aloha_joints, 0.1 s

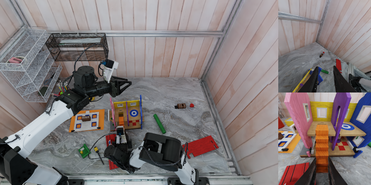R joints 74 118 47 35 64 34, 258 28 54, 96 7 -26, 7 -100 0, 25. L joints -31 87 82 -9 31 -15, 349 -12 376, 45 -87 -20, -80 -49 35, 37. Camera -124 -62 877, 64 -1 -77, -1 -100 0
[-0.536, 1.515, 1.423, -0.149, 0.535, -0.258, 0.40, 1.293, 2.066, 0.813, 0.609, 1.119, 0.585, 0.27]

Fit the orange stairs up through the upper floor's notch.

[-0.536, 1.515, 1.423, -0.149, 0.535, -0.258, 0.40, 1.278, 2.065, 0.816, 0.629, 1.091, 0.567, 0.15]
